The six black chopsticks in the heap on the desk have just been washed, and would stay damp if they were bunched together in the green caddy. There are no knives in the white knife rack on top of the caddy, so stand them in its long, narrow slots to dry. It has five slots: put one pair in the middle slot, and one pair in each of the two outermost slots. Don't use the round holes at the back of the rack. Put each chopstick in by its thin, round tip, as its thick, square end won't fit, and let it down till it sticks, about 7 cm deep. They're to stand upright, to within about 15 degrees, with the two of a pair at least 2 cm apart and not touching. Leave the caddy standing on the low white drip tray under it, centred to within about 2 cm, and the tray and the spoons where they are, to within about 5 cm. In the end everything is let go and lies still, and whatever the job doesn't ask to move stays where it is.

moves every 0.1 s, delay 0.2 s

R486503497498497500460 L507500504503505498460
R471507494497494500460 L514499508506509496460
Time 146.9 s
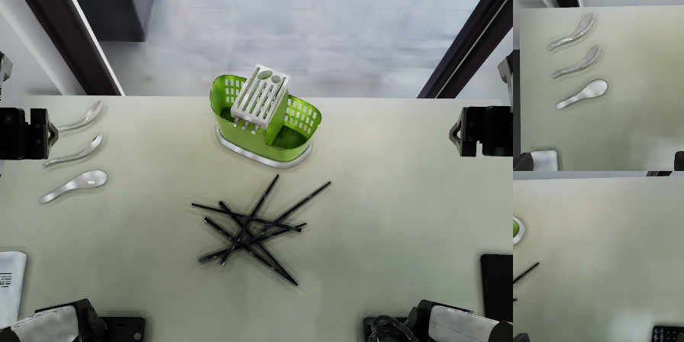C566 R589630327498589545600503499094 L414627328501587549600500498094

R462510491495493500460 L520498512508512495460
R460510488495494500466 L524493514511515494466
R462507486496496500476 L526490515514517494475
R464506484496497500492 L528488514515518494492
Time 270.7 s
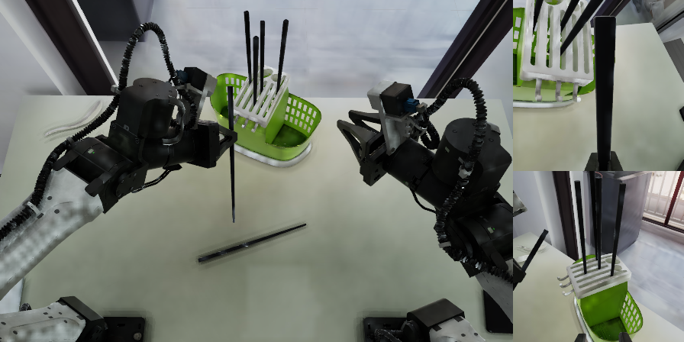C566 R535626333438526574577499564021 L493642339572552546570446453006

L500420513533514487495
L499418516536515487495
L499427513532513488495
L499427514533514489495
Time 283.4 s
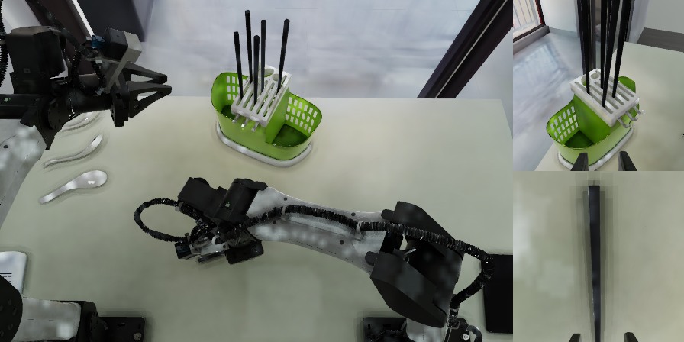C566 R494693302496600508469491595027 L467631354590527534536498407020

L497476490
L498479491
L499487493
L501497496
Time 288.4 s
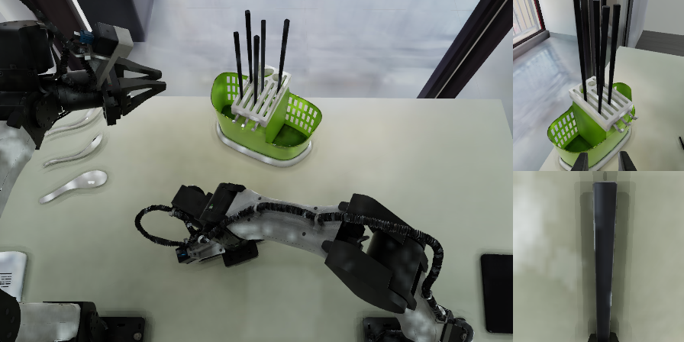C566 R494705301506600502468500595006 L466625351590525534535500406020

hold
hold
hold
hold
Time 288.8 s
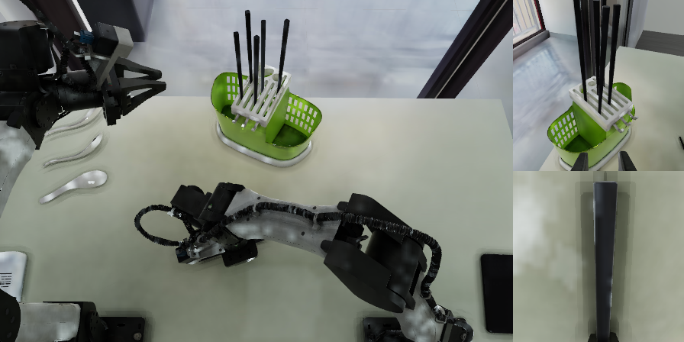C566 R494705301507600502468500595006 L466625351590525534535500406020

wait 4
R501493500501500501495
R501486500502500503495
R492472501503501511495
R483459502504502518495
R482444505506505525495
R481434510506508531495
R485431511506509533495
R488433513505510533495
R490435515504510533495
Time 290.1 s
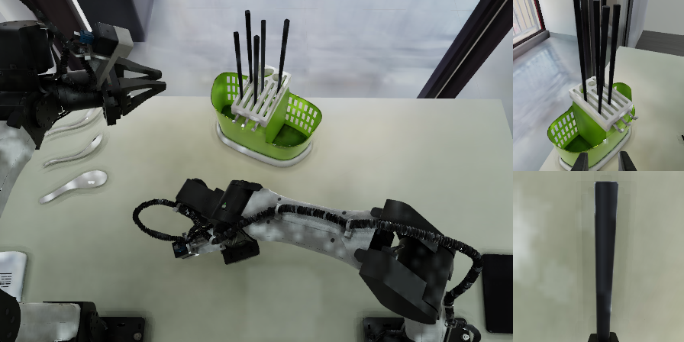C566 R491692302489599509472489595006 L466625351590525534535500406020

R489434515505510534495
R488431514506509535495
R487428514506509535495
R487425515507508536495
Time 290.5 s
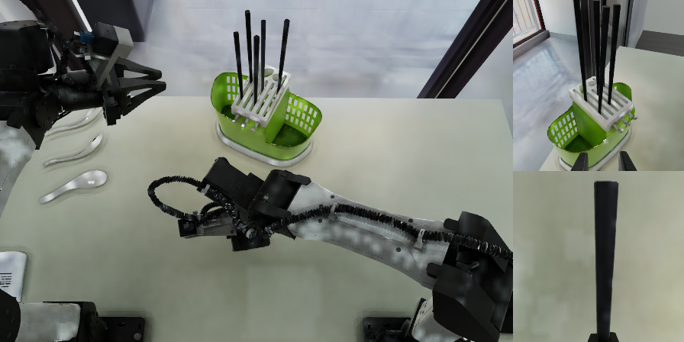C566 R492677307468593516486479597006 L466625351590525534535500406020

R488424517507508536495
R491424517508507536495
R492422517508507536495
R493420517509507537495
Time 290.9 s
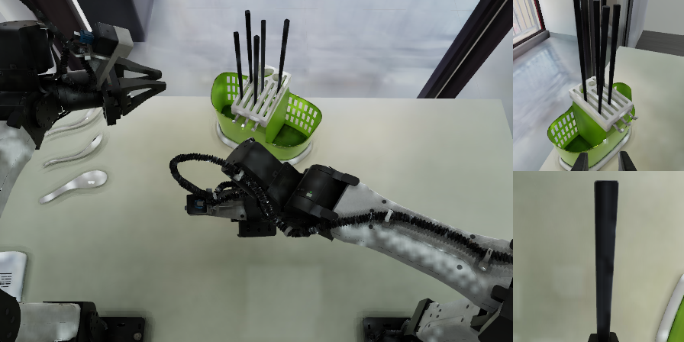C566 R491662311448582525500471596006 L466625351590525534535500406020

R494418517509506537495
R496416517510506538495
R498415518510506538495
R501414518510506539495
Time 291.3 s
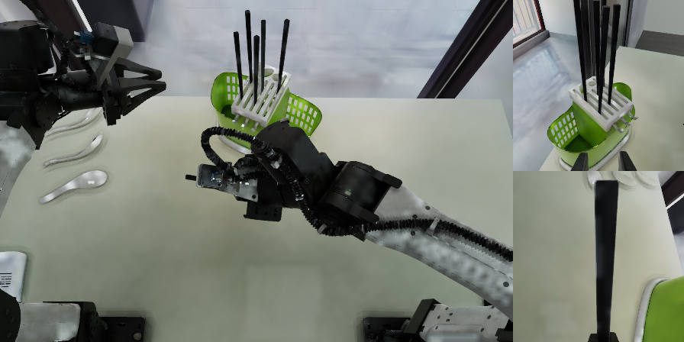C566 R491647317433566535516467593006 L466625351590525534535500406020

R500428511509503532495
R502427511509503532495
R505424512509503533495
R511417517509504536495
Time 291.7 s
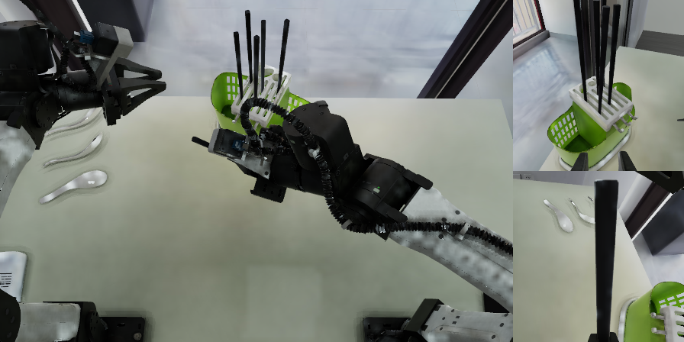C566 R491635323424549543530469590006 L466625351590525534535500406020

R510426511509503531495
R512424510510502532495
R514424511509502533495
R521423520508504535495
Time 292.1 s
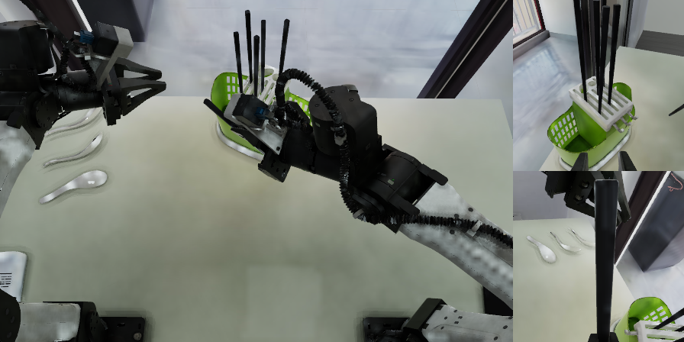C566 R493625330420534549543475587006 L466625351590525534535500406020

R525421523507505537495
R526431525506504534495
R526443526505503530495
R521457521505502524495
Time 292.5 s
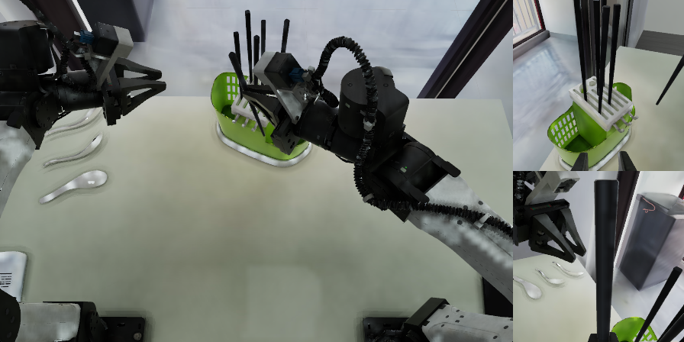C566 R500613341420514558556487582006 L466625351590525534535500406020

R518471520504502516495
R516478516505502511495
R517480515506502509495
R515478513507502508495
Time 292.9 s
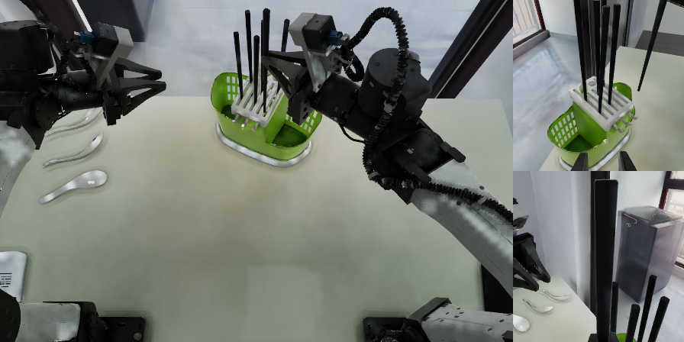C566 R505611351423508563563498577006 L466625351590525534535500406020

R513475508508501507495
R508476503509500507495
R504475499509499506495
R502476497509498506495
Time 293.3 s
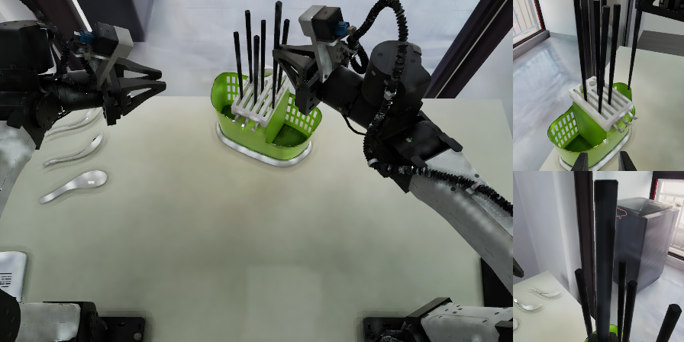C566 R509615356426510566567501574006 L466625351590525534535500406020

R502477497508498506495
R502478497508498506495
R502479497508498506495
R502480497508498506495
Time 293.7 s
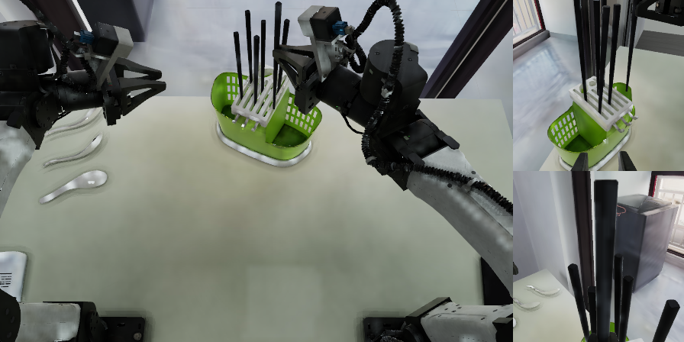C566 R509617357426512566567501574006 L466625351590525534535500406020

R503478496508498506495
R503476495509498506495
R503475495509498506495
R503475495509498506495
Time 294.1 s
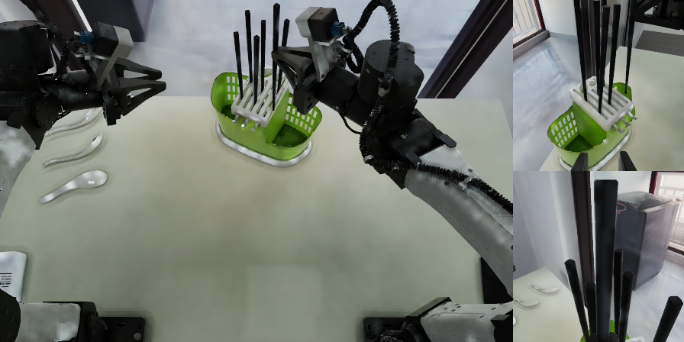C566 R508618358426513566567501574006 L466625351590525534535500406020

R503475495509498507495
R503475495509498506495
R503476495509498506495
R503478495508499505495
R503480495507499505495
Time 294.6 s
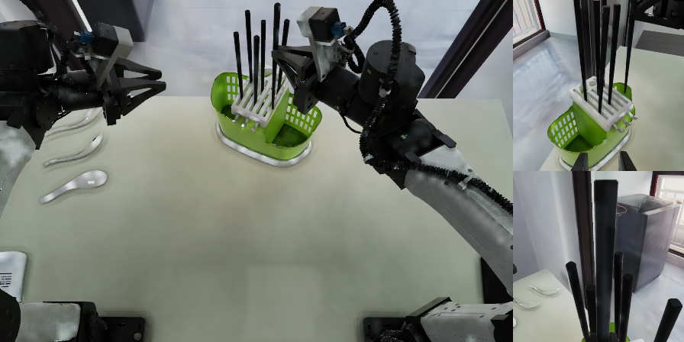C566 R508617358425510566566501575006 L466625351590525534535500406020

R502482495505499503495
R502485495504500502495
R502488496503500502495
R501493498
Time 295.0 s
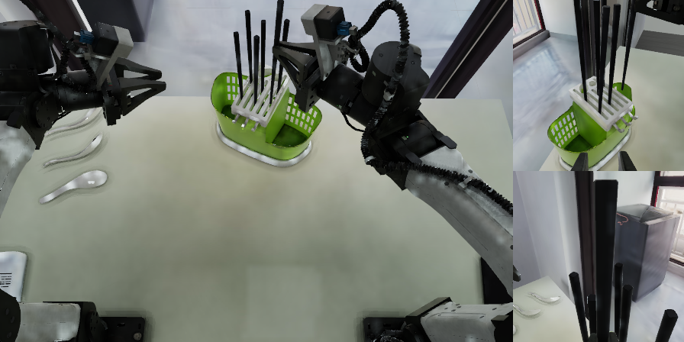C566 R509614357424505565565500576006 L466625351590525534535500406020

hold
R500503501
R500504501
R500504501
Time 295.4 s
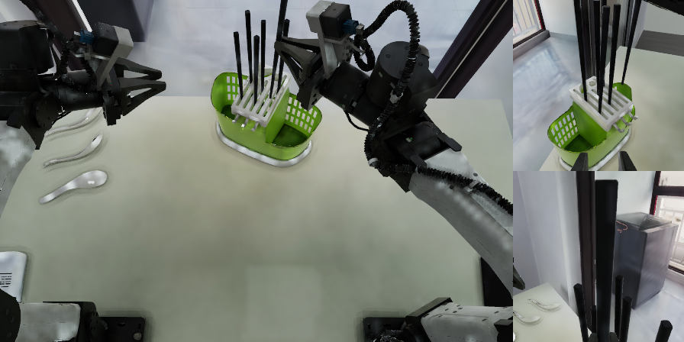C566 R509611356424502565565499576006 L466625351590525534535500406020

R500503501
R500503501
R500503501
R500503501
R500503501
R500503501
R500507502
R500511503498500500495
R500514503
R500514504498500501495
R499511504
R498510504499500502495
R498510505
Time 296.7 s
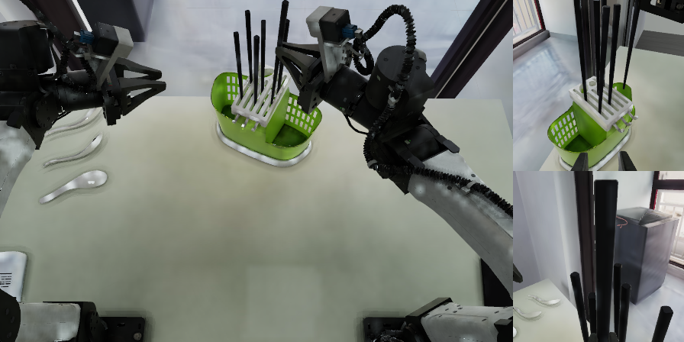C566 R510615357425504566566501575006 L466625351590525534535500406020

R498509505
R498507505
R497506505
R497507505
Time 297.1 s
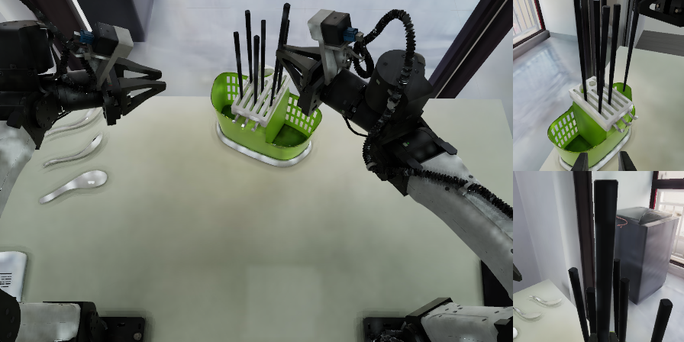C566 R510616357425503566566502575006 L466625351590525534535500406020

R497507504
R497508504
R497507504
R498506503
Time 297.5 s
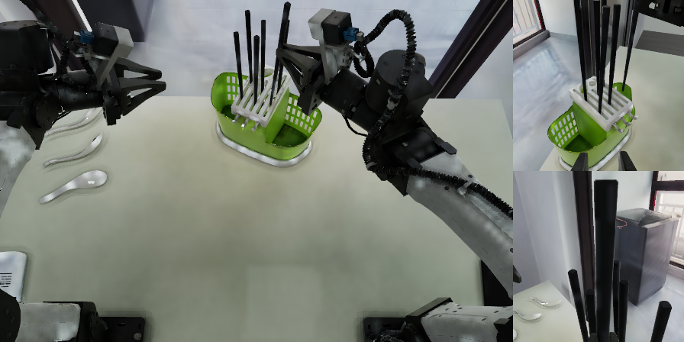C566 R510616357425502566566502575006 L466625351590525534535500406020

R499502501
hold
hold
hold
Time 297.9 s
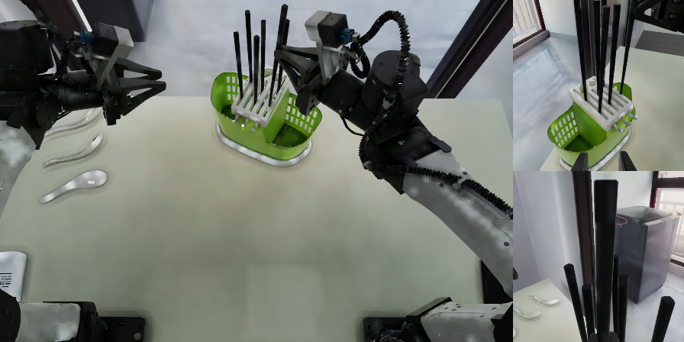C566 R509617358425503566566503575006 L466625351590525534535500406020

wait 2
R500503500
R500506500
R500510500
R500510500
R499509501
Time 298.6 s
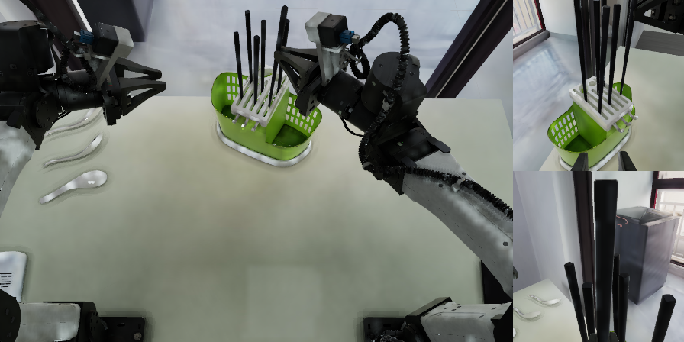C566 R509619358425503566566503575006 L466625351590525534535500406020

R499508501
R499511502
R498514502
R498514502
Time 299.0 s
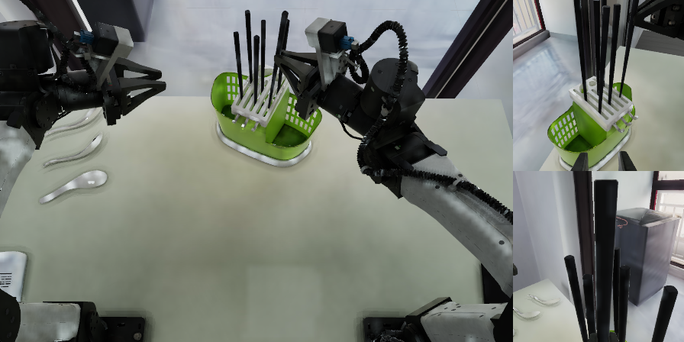C566 R509620358425502566566502575006 L466625351590525534535500406020

R498509501
R499504501
R499503501
R499502501
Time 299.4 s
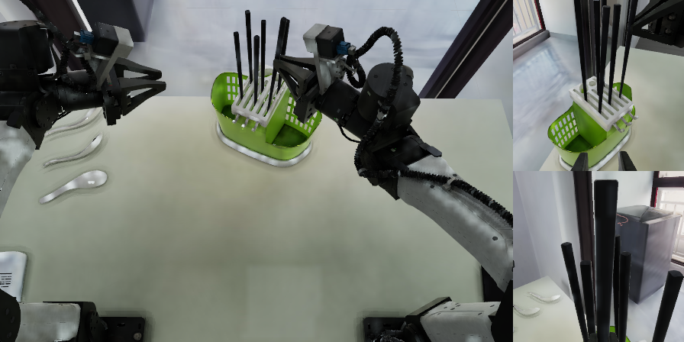C566 R509623358424503565566503575006 L466625351590525534535500406020

R499502501
R499502500
hold
hold
hold
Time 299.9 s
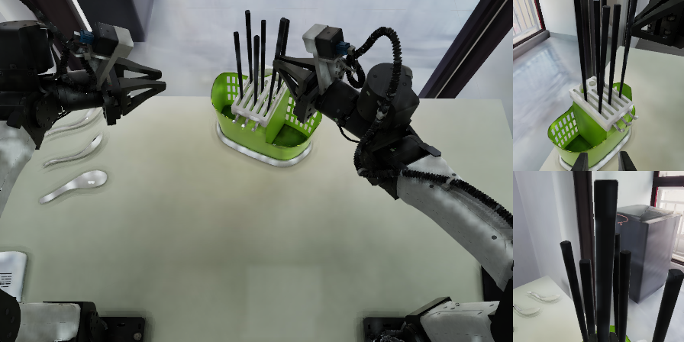C566 R509624358424503565566503575006 L466625351590525534535500406020

R497509501499500498495
R495517503498500496495
R495526504498500496495
R496529503499500496495
R497528501500500497495
R498524500502500498495
R499519499503500498495
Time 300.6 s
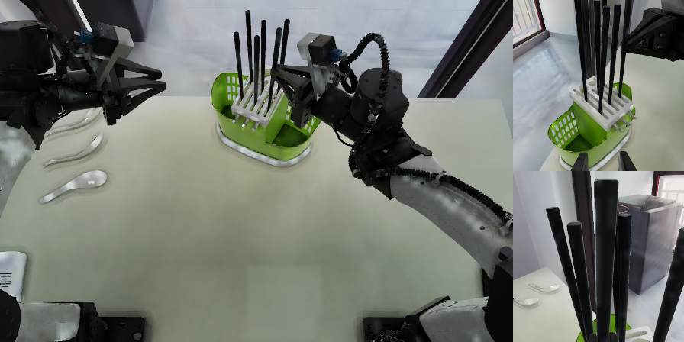C566 R508633359425508565566505575006 L466625351590525534535500406020

R499520498
R498523499500500497495
R498525500499500496495
R498525501497501495495
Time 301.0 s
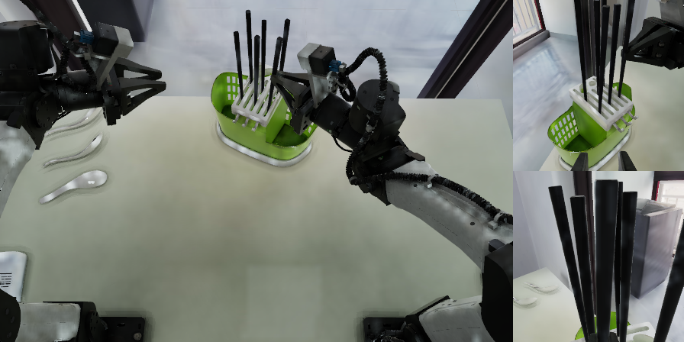C566 R509634359424503565565502576006 L466625351590525534535500406020

R499525501496501495495
R499520501495501494495
R499516501495501494495
R499514501495501494516
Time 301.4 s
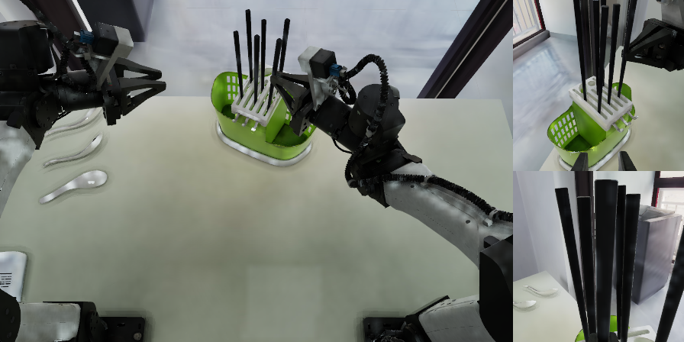C566 R508634359424501565565501576006 L466625351590525534535500406020

R499512501495501494516
R502511498495501494513
R505505496497501496500
R515499487498501497500
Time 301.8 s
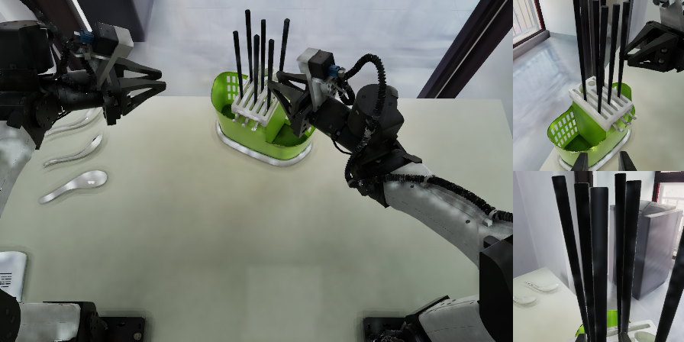C566 R509637358424505565565503576021 L466625351590525534535500406020

R525495478499501497500
R533489470
R538482469
R535484469
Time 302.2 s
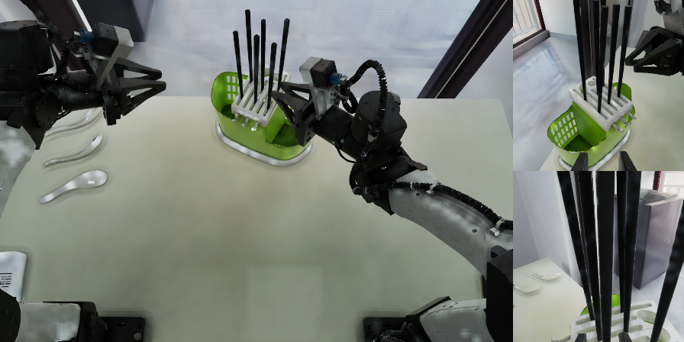C566 R513638354425508566566504575021 L466625351590525534535500406020

R525492475501498498500
R520497478500497497500
R517500480499497497500
R517499480499498497500
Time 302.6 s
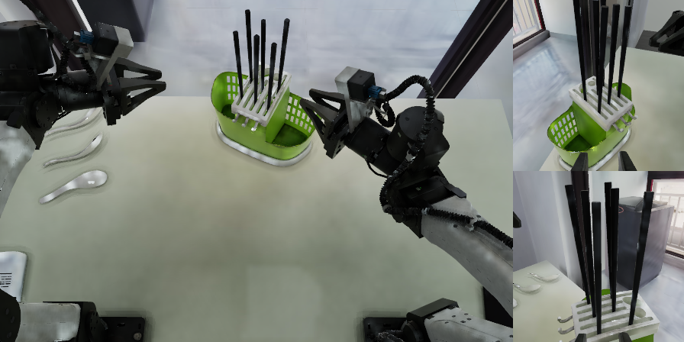C566 R523633347426505567567503574021 L466625351590525534535500406020

R515496480500498498500
R512496483500498498500
R510499486499498497500
R509500487499498497500
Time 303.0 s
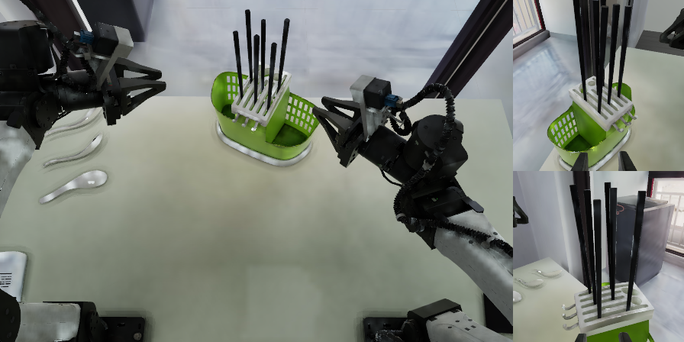C566 R527633343426506567567503574021 L466625351590525534535500407020

R509500487499498497500
R509499487
R509499487
R507500489
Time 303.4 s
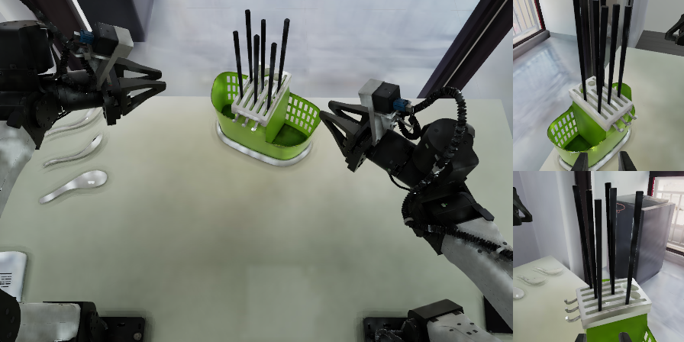C566 R530632341425507566566503575021 L466625351590525534535500407020

R504501491
R502501493
R502500493
R502500493
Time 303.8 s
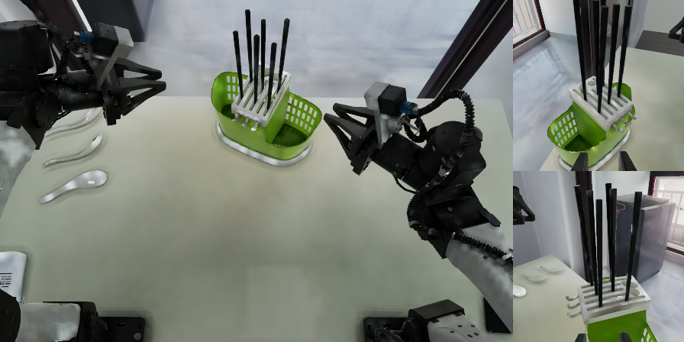C566 R531632340425507566566503575021 L466625351590525534535500407020

R502500494
R502499495
R502500497
R501501499
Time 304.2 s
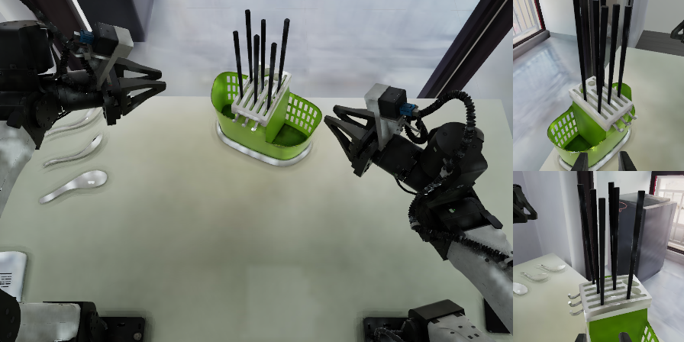C566 R531632338424508565565502576021 L466625351590525534535500407020

hold
hold
hold
hold
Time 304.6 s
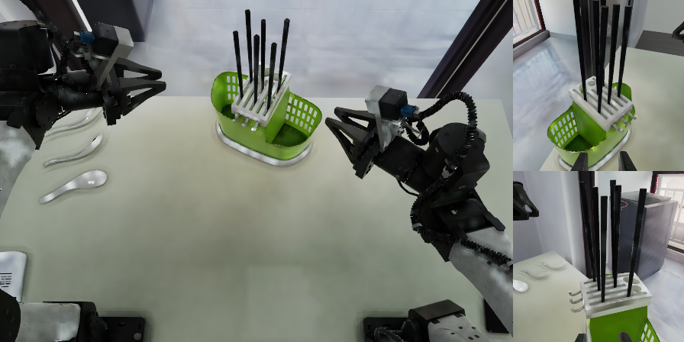C566 R531632338424509565565502576021 L466625351590525534535500407020

hold
hold
hold
hold
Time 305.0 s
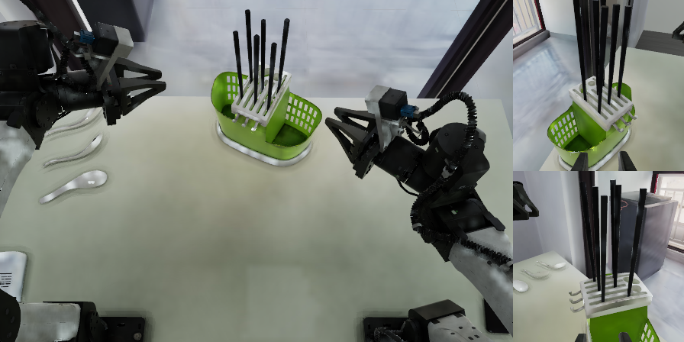C566 R531632338424509565565502576021 L466625351590525534535500407020

hold
hold
hold
hold
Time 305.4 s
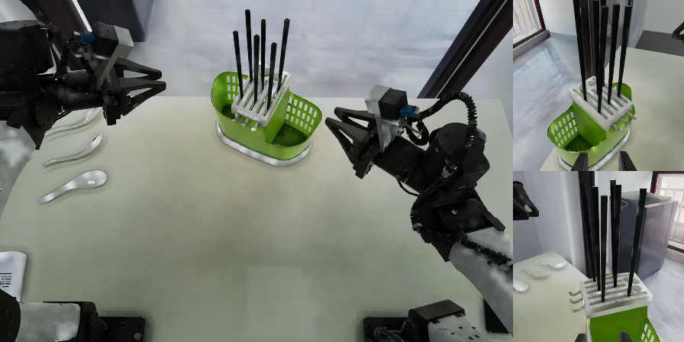C566 R531632338424509565565502576021 L466625351590525534535500407020

hold
hold
hold
hold
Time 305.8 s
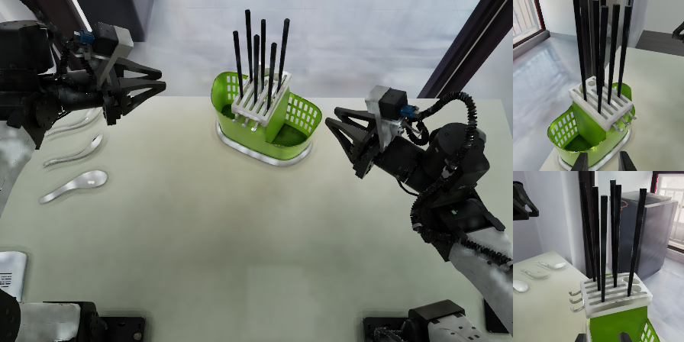C566 R531632338424509565565502576021 L466625351590525534535500407020

done
